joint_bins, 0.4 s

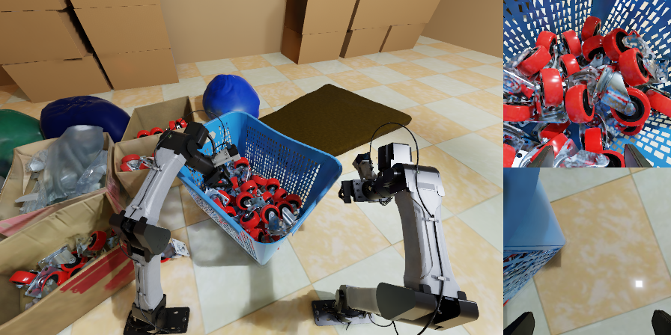R joints -13 78 98 -83 -7 -11, 279 -350 297, 46 2 -89, 1 -100 -2, 92. L joints -20 118 138 -91 37 47, 362 71 291, 5 -66 -75, -96 -24 15, 56. Camera -90 13 833, 68 -4 -73, -4 -100 1

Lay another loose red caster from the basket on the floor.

128 128 128 128 128 128 255 122 147 140 128 133 145 158
